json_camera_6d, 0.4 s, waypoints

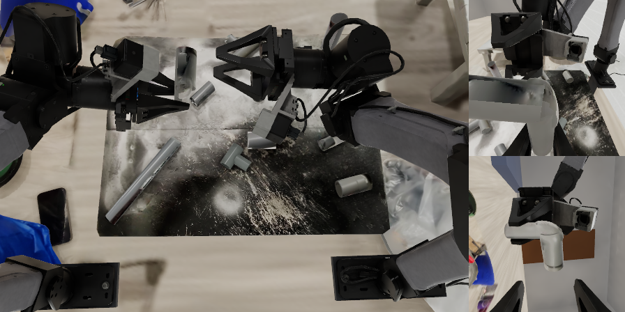R -15 -132 512, -99 -2 -13, 13 -26 -96, 54. L -80 -86 529, 96 6 28, 1 96 -26, 22. Camera 712, 2 -26 -97
{"right": {"position": [-0.015, -0.132, 0.512], "rotation": [0.015, 0.966, -0.256, 0.129, -0.256, -0.958], "gripper": 0.054}, "left": {"position": [-0.080, -0.086, 0.529], "rotation": [0.287, -0.256, -0.923, 0.015, 0.965, -0.263], "gripper": 0.022}}

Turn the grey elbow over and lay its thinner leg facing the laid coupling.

{"right": {"position": [-0.067, -0.142, 0.494], "rotation": [-0.002, 0.985, -0.171, 0.150, -0.168, -0.974], "gripper": 0.054}, "left": {"position": [-0.080, -0.089, 0.526], "rotation": [0.283, -0.247, -0.927, 0.016, 0.967, -0.254], "gripper": 0.000}}
